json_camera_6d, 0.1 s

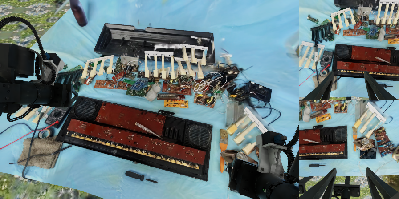R 250 190 415, 8 11 99, 96 27 -10, 69. L -277 -16 519, 11 0 99, 99 10 -11, 69. Camera 682, 0 -49 -87
{"right": {"position": [0.250, 0.190, 0.415], "rotation": [0.278, -0.957, 0.080, 0.958, 0.269, -0.103], "gripper": 0.069}, "left": {"position": [-0.277, -0.016, 0.519], "rotation": [0.096, -0.995, -0.014, 0.989, 0.097, -0.108], "gripper": 0.069}}

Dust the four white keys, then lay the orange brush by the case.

{"right": {"position": [0.257, 0.195, 0.434], "rotation": [0.259, -0.964, 0.063, 0.961, 0.250, -0.118], "gripper": 0.067}, "left": {"position": [-0.271, -0.041, 0.553], "rotation": [0.041, -0.997, -0.071, 0.995, 0.047, -0.085], "gripper": 0.066}}
